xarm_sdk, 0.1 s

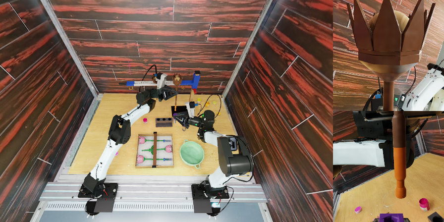R 352 -115 237, 29 96 2, 90 -26 -35, 20. L 408 -108 372, -32 -87 37, -86 43 28, 7. Camera -112 -47 859, 63 -2 -78, 0 -100 2
right.set_servo_cartesian([352.1, -114.7, 237.4, -86.3, -69.5, -20.3])
right.set_gripper_position(185)
left.set_servo_cartesian([408.1, -108.0, 372.1, 37.5, -62.4, 29.2])
left.set_gripper_position(69)

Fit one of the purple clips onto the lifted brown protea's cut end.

right.set_servo_cartesian([358.9, -112.0, 249.2, -85.6, -70.0, -21.3])
right.set_gripper_position(0)
left.set_servo_cartesian([405.0, -98.0, 383.5, 28.6, -62.2, 38.0])
left.set_gripper_position(0)
